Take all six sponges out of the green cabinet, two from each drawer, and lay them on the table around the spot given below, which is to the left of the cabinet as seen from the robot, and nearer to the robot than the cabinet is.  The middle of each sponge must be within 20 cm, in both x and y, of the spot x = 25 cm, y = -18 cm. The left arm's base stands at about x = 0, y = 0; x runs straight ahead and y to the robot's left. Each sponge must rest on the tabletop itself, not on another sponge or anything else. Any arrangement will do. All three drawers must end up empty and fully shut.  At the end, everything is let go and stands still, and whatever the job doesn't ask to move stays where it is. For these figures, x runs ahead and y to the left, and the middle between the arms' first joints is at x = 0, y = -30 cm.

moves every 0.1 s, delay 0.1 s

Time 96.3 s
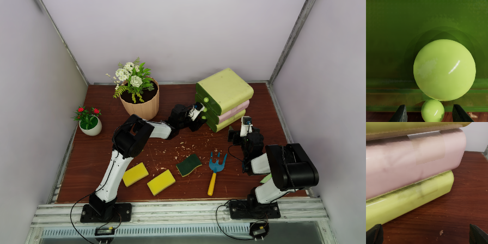C557 R565710380497533594600496504089 L523721401577539550555499416046

L497506498
L497506498
L498506498
L498505498
L498503499
L498503499
L498502500
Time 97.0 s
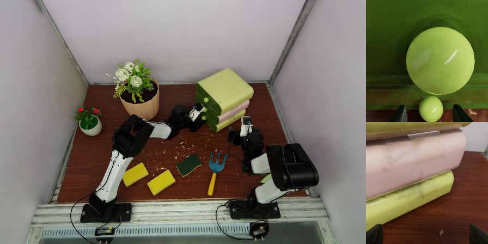C557 R565710380497533594600496504089 L523722401577540549554500416046

L498501500
L498501500
L498501500
L498501500
L498501500
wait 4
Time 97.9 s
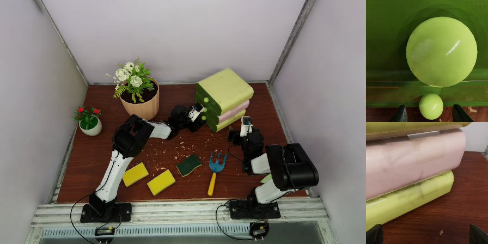C557 R565710380497533594600496504089 L522723401577541549554499416046

hold
L503499501
L505499501
L505499501
L505499501
L505498501500500500471
L505498501500500500471
L504497502500500499484
L503497503501499499494
L502497503501499499494
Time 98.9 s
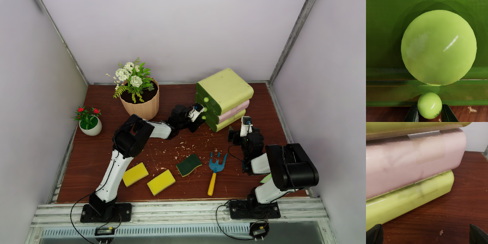C557 R565710380497533594600496504089 L523724401577542548553499415023

L501497502501499499494
L495497499501499499504
L490497496
L481498489
L473498482
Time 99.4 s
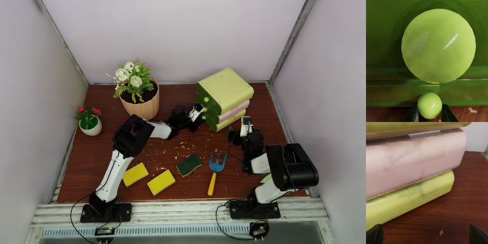C557 R565710380497533594600496504089 L522724401577540549554499416023

L463498476
L458498474
L466498479
L466498479
L463498478
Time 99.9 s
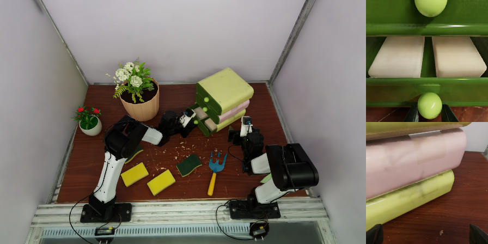C557 R565710380497533594600496504089 L511724393577539550554499416023

L466498479
L467498480
L469498482
L469498481
L473498484
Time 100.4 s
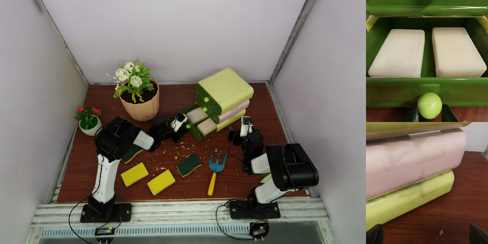C557 R565710380497533594600496504089 L501724386577539550554499416023

L477497486
L479497488
L480497488
L482497489
L483497490
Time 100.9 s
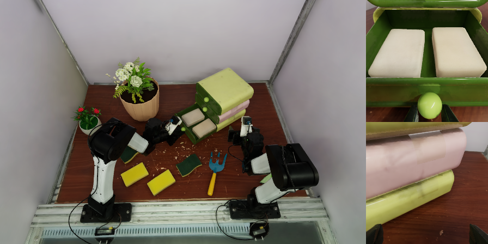C557 R565710380497533594600496504089 L495724382577539549554499416023

L484497490
L484497490
L485497491
L488497493
L490497494
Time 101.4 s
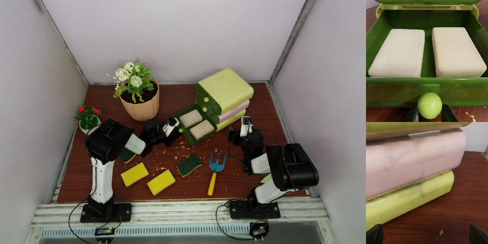C557 R565710380497533594600496504089 L492724381578540549554499416023

L491497494
L491497494
L491497494
L493497496
L497497498
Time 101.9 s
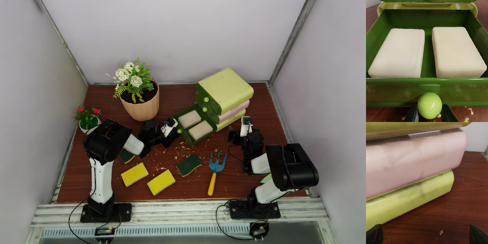C557 R565710380497533594600496504089 L490724379577540549554499416023

L499497500
L500497500
L501497500
L501498500
L501498500
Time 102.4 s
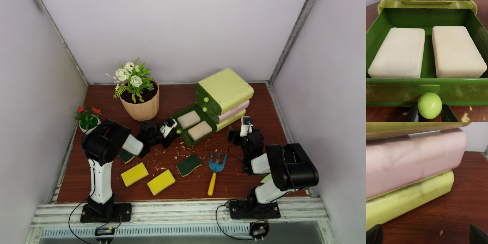C557 R565710380497533594600496504089 L489723379577541549554499416023

L501498501
L501498501
L501498501
L501498501
L501498501
L496491498498500503540
L491484495496500506540
L490474493492501513540
L490474491487502519518
L495480493482502524510
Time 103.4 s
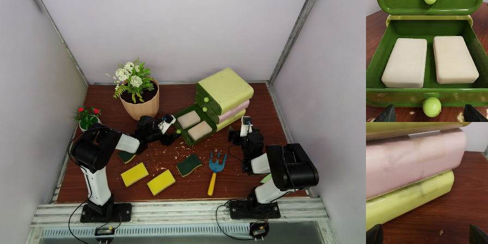C557 R565710380497533594600496504089 L488713379576544549554500416074

L497487492478502527500
L504503487475503531500
L510514481473504533500
L522526477475505533500
L526541477475504533500
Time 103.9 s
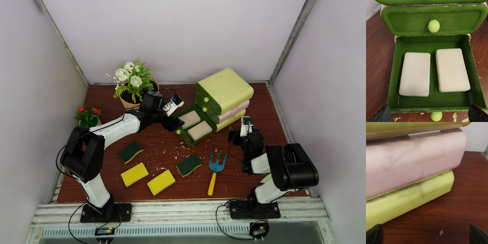C557 R565710380497533594600496504089 L495694384563567539552501414079

L517548478478502529500
L514550482480501526500
L512546487483500523500
L515540494486499519500
L508535492488499516500
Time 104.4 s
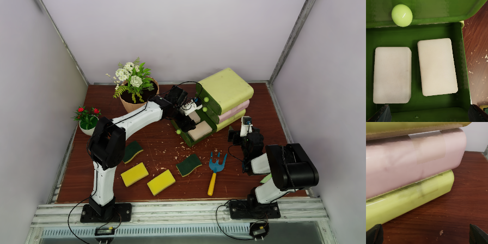C557 R565710380497533594600496504089 L506704383546586524549498413079

L504535489489499513500
L502533490491499510500
L503532494492499508500
L504531495493499507500
L505529494493499507500
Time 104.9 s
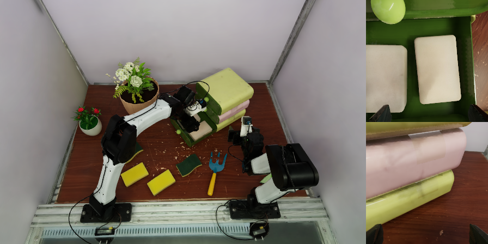C557 R565710380497533594600496504089 L508710383540590519550496413079

L505526494494500506500
L505526493494500506500
L504526493494500506500
L504526493494500506500
L503524492494500506500
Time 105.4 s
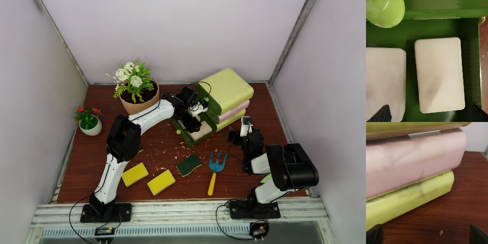C557 R565710380497533594600496504089 L510713385539590517550495414079

L502522491495500506500
L501520490495500505500
L501519491495500505500
L501519491495501505500
L501519491495501505500
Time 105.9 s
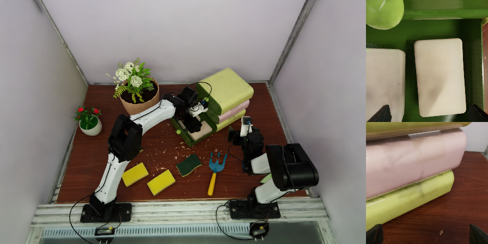C557 R565710380497533594600496504089 L510714385539591517551494414079

L500517491496501505500
L499512493497500504500
L499504497
L499499501
L499498502
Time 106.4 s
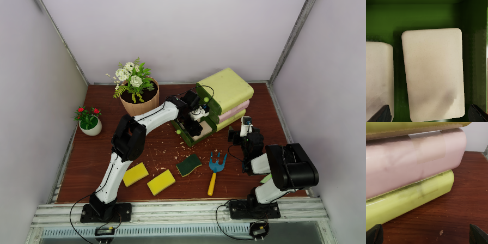C557 R565710380497533594600496504089 L511719382535593512551492414079

L500499502
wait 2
L504505497
L509509493501500499500
L511517495
L511525497501501498500
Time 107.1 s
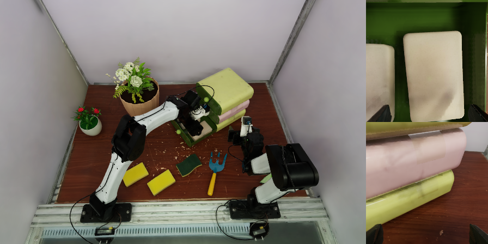C557 R565710380497533594600496504089 L512719382535593513551493414079

L508527502
L505527505
L504518503501500499494
L503510501501500499494
L501504500
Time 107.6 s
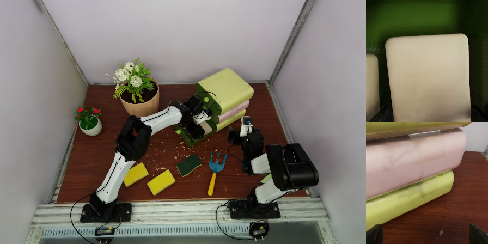C557 R565710380497533594600496504089 L514727382535593513550493414075

L500504500
L499504500
L499504499
L499503499500500499476
L500501500500500499476
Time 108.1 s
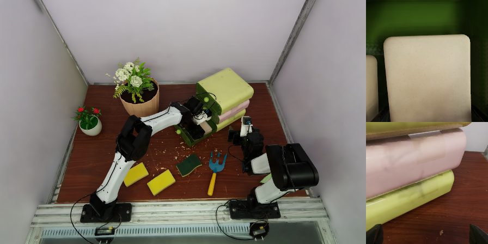C557 R565710380497533594600496504089 L514728382536592514550493414063

L500498500500500499487
L501497500500500499490
L501497500500500499490
L501497500500500499490
L497485498
L493473497501499500490
L492453491
L491435486
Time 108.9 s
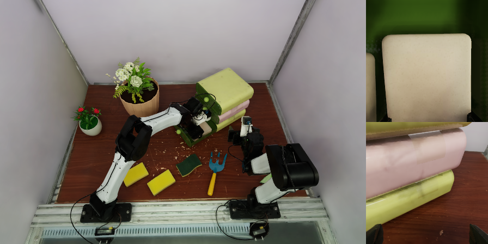C557 R565710380497533594600496504089 L514727381535593513551493414060

L495429483
L498432483501499498490
L500453486
L499474489
L497487494
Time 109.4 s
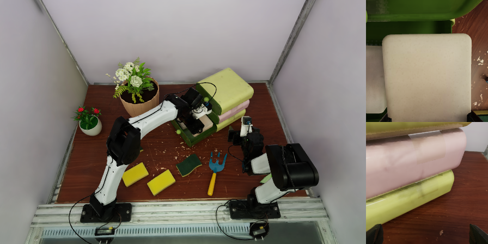C557 R565710380497533594600496504089 L513708377537592515551493414060

L497490497
L499489499
L500488500
L500488500
L501489501
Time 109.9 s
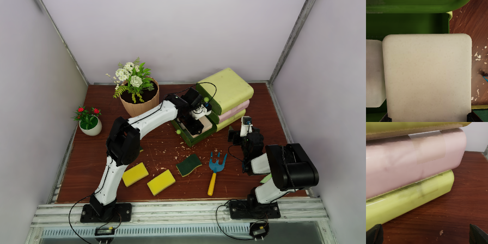C557 R565710380497533594600496504089 L512707376536592513552492415059

L501492501
L501494501
L501496501
L500498500
hold
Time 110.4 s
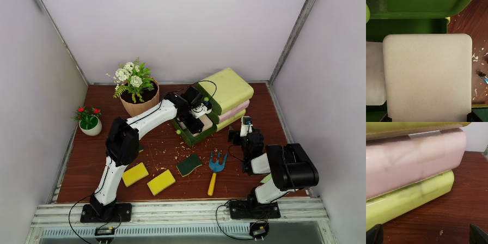C557 R565710380497533594600496504089 L512705376537592514552492415059

hold
hold
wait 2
L488497499500499501490
L475493497
L463489496500498502490
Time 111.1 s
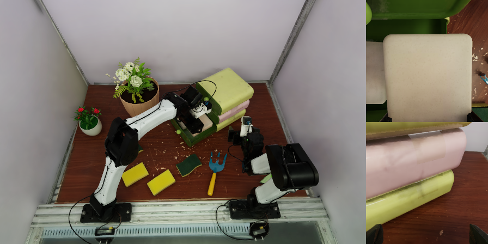C557 R565710380497533594600496504089 L511704374536592514552493415059

L457486498501497502490
L455487502501496502490
L453492500500497503490
L453496498499497503490
L452498496499498504490
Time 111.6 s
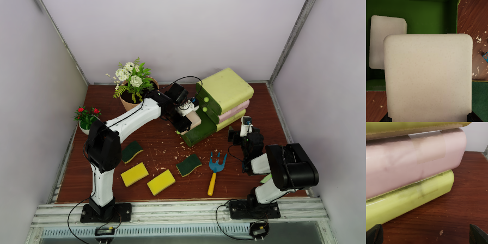C557 R565710380497533594600496504089 L496696373535592518556495418059

L451502496499497503490
L452506496500497502490
L452509497501496502490
L459519500503496500490
L464527503504496499490
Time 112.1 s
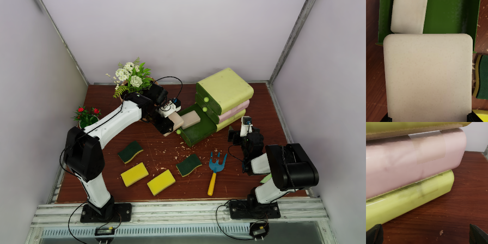C557 R565710380497533594600496504089 L475695370532592522563497422059

L468533505504496498490
L473537507503498498490
L477538508502499497490
L481539507501501497490
L485538505500502496490
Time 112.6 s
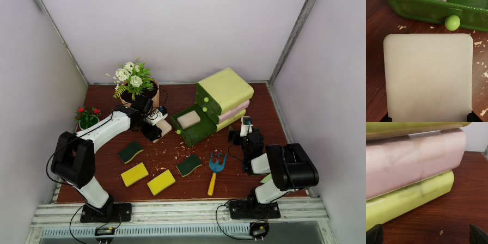C557 R565710380497533594600496504089 L463708369530592524568497426059

L489536504499503496490
L492535503498503497490
L494534502497503498490
L496529500496503498490
L497528498496503499490
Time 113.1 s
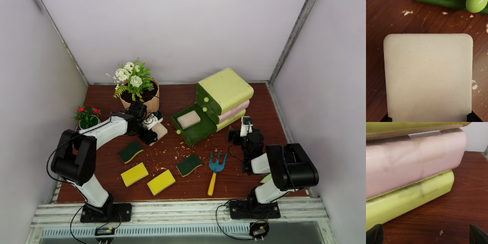C557 R565710380497533594600496504089 L458717370532592525567497426059

L498526498496502499490
L498528496496502499490
L498528496496501499490
L498526496496501499490
L498525497496501499490
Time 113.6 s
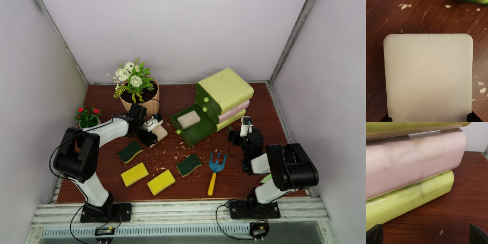C557 R565710380497533594600496504089 L458722370532591525567496425059

L498525497496501499490
L497524496495501499490
L497521495495501500530
L498518495496501500530
L498517495496501500520
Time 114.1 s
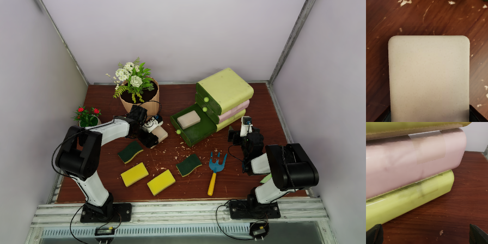C557 R565710380497533594600496504089 L458724371533591525567496426077

L497517494495501500500
L497517493495501500500
L497515493495501500500
L498509495497501500500
L500503499
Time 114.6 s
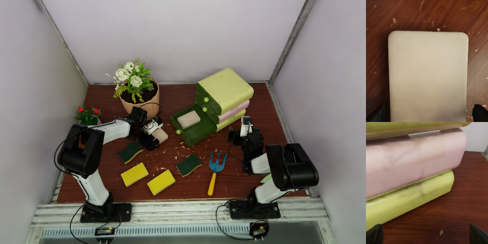C557 R565710380497533594600496504089 L457728369533592521566494425087

hold
hold
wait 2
L499490500
L499479500
L502459502501500500500
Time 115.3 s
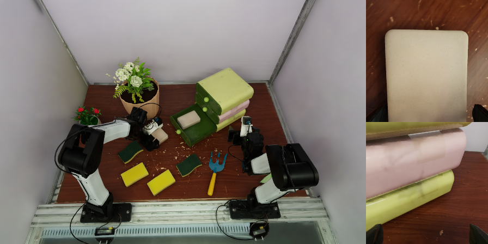C557 R565710380497533594600496504089 L457728369533592520566493425087

L506438507503501499500
L522430517508502498500
L536434520509503498500
L542457517506503500494
L542475515504501501494
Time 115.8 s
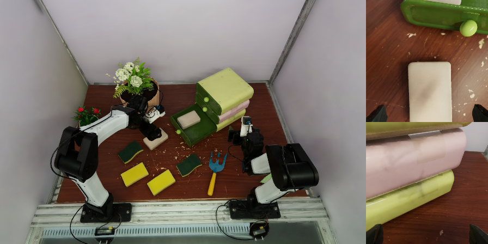C557 R565710380497533594600496504089 L464709376536589527563497423086

L536490516502499502500
L521497511501497503500
L523494515502497502500
L528491519504498501500
L538490525506498500500
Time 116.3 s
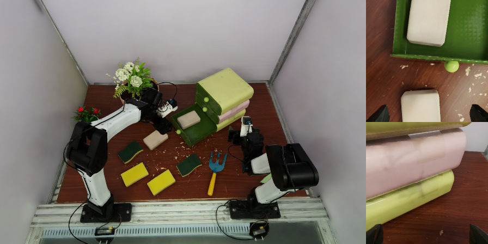C557 R565710380497533594600496504089 L477706382537589528561499421082

L528493517505498501500
L528495517505498501500
L530495521505498500500
L538494526506498500500
L537504523505499500500
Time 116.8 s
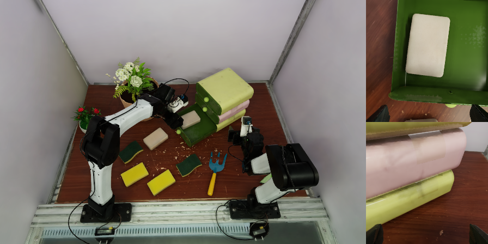C557 R565710380497533594600496504089 L491706391537587532560503420082

L531511518504499501500
L523514515504498501500
L515507513504497501500
L513502512505497500500
L513499512505498499500
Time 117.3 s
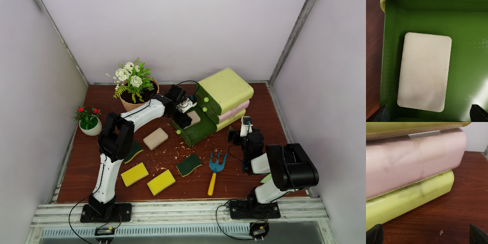C557 R565710380497533594600496504089 L498714395536588531559504419082

L513500511505498499500
L512502510505498499500
L512502509504498499500
L512501508504498499500
L511501508504498499500
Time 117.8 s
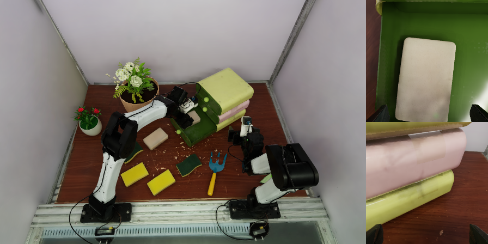C557 R565710380497533594600496504089 L500718396536588532559505419082

L511500508504498499500
L511498508504498499500
L510495507504498499500
L509493507504498499500
L508491506504498499500
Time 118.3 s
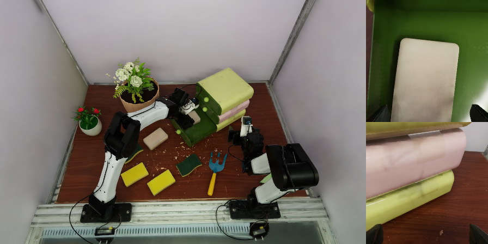C557 R565710380497533594600496504089 L501721397536588532559505419082

L508491506504498499500
L508491506504498500500
L508491506504498500500
L506493504503499499500
L502497502
hold
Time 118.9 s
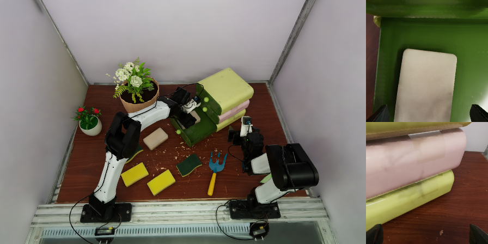C557 R565710380497533594600496504089 L503718399536586535560508420082

hold
hold
hold
L500507504
L500513508499500501500
L503520508
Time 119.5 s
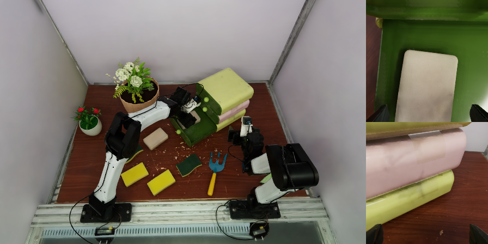C557 R565710380497533594600496504089 L503719399536586536560508420082

L505523506499500502500
L505520504
L506515504
L505507504501500500493
L503501504501500499493
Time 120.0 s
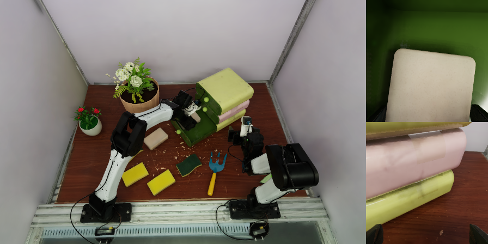C557 R565710380497533594600496504089 L504728400533588534560508421081

L503498503
L502498502
L502498502
L502498502
L502498501500500500474
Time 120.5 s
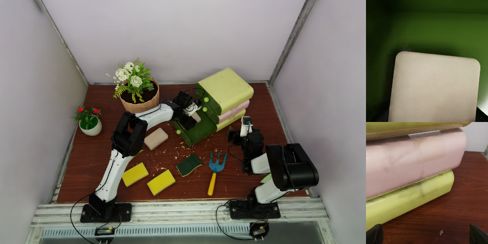C557 R565710380497533594600496504089 L504728401534588535561508421076

L501500500500500500474
L500502499499501500485
L499502498499501500488
L499502498499501500488
L500501498499501500488
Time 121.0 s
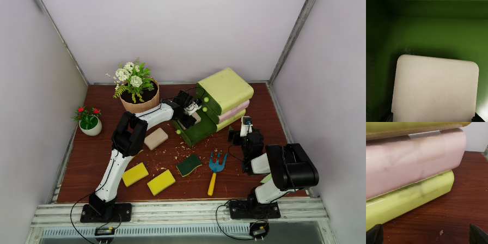C557 R565710380497533594600496504089 L505728402534587535561508421062

L499488497499500499490
L497474496499500497490
L493453497500500497490
L490432498501500497490
L489418501503500497490
L491429504504500496490
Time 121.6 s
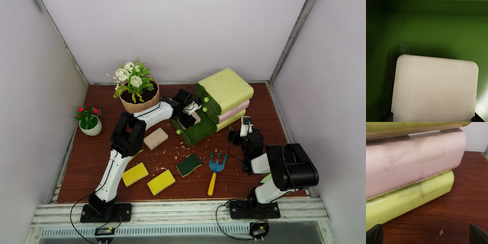C557 R565710380497533594600496504089 L504720400535588532560506420062

L488437502504500498490
L488462497
L490475496
L492479497
L494477500
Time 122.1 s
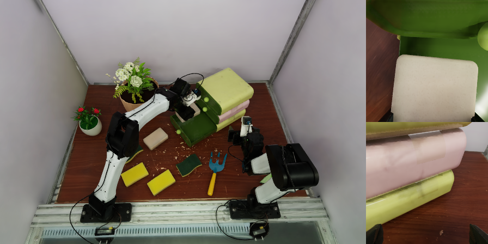C557 R565710380497533594600496504089 L502709401535587533560506420062

L495476502503500498490
L496475502504500498490
L497476503504500497490
L498480502503500498490
L500490501
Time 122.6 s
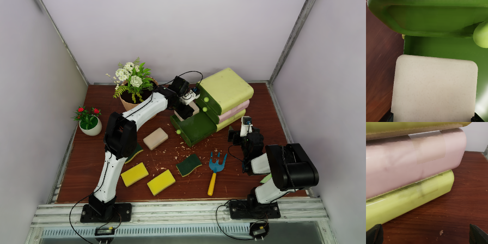C557 R565710380497533594600496504089 L501705401536587535560507421061

hold
L500507498
L500508498
L500507499
L500507499
